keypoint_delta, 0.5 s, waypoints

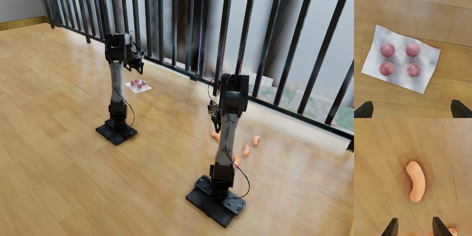R 224 718 908, -3 100 -2, 87 3 48, 42. L -260 653 1429, 20 94 28, 84 -2 -54, 92. Camera 788, 1 58 81, 100 -1 0

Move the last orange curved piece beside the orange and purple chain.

R493490516503501497505498511 L502477497507496508501493515
